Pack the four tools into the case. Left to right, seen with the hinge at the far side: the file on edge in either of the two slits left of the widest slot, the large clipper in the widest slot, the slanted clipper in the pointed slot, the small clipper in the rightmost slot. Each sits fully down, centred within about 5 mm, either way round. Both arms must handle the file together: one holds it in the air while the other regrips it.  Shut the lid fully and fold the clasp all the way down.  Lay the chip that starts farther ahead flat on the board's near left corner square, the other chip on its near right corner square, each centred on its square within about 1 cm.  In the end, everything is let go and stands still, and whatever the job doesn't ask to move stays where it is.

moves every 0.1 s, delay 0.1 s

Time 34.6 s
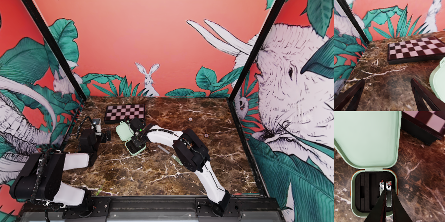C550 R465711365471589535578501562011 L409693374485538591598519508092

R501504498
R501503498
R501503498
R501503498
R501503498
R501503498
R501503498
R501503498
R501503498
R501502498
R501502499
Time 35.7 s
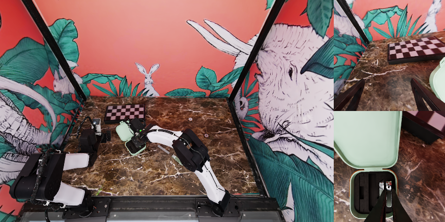C550 R465712365471589535578501562011 L409693374485538591598519508092

R500501499
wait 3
R501501498499500499500
R502503496498500499500
R503505496497500498500
R504507495497500498500
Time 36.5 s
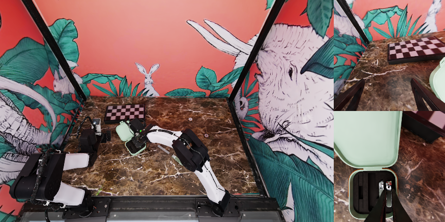C550 R465712364471589535578501562011 L409693374485538591598519508092

R505509495497499497500
R505508495497499497500
R505509495497500497500
R505509495497499497500
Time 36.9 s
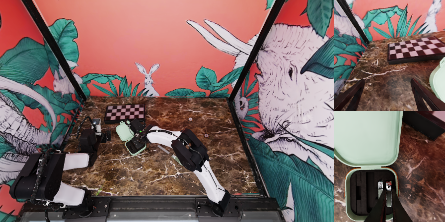C550 R466714364473590534579501562011 L409693374485538591598519508092

R505509495497499497500
R505510495497500497500
R505512495497499497500
R505514495497499496500
R500500500500500500500
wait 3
R500501499500500500514
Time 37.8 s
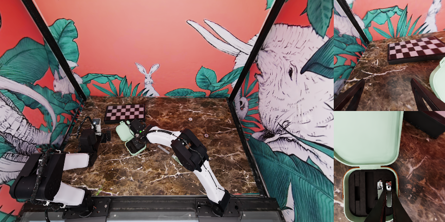C550 R466715364473590534579500562011 L409693374485538591598519508092

hold
hold
R501501499499500499491
R502501499499500499495
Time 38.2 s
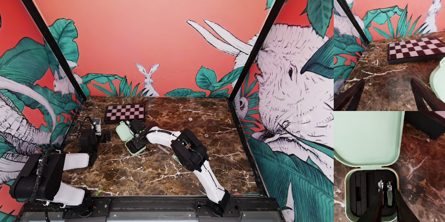C550 R465715364473590534579501562022 L409693374485538591598519508092

R502501499499500499495
R502501499
hold
R502501499
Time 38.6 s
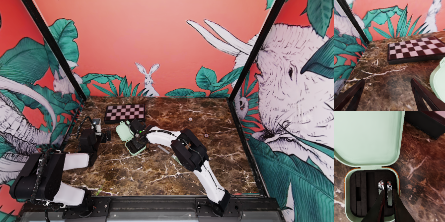C550 R465715364473590534579501562016 L409693374485538591598519508092

hold
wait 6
R501496500500500500500
R500491501501500501500
R498483503502500503500
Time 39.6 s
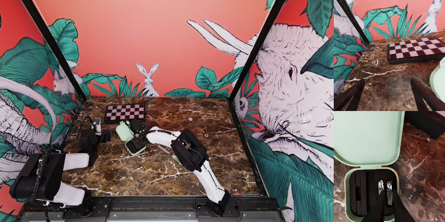C550 R466715364473590533579501562016 L409693374485538591598519508092

R497475504503500504500
R499467502503500504500
R502460502504500504500
R514456496504499504500
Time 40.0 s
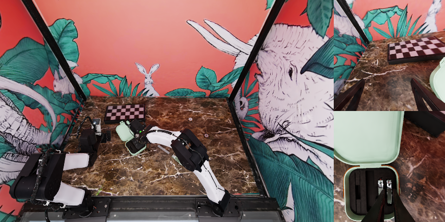C550 R467715363474591532579500562016 L409693374485538591598519508092

R524454492505498506500
R540458485505496505509
R548464483505495505509
R552471484506495506512
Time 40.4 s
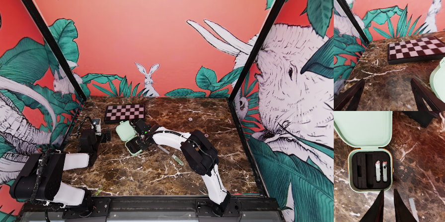C550 R477708356476592530578500563021 L409693374485538591598519508092

R551475483506494507507
R549477482507493507509
R547477483507492507506
R546481483508492508510
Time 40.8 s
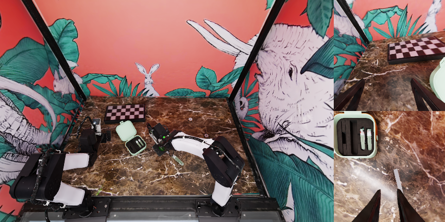C550 R499706346476593528576500565034 L409693374485538591598519508092

R546485482507492507507
R541489484507492507508
R535492486507492506500
R523496492507492506500
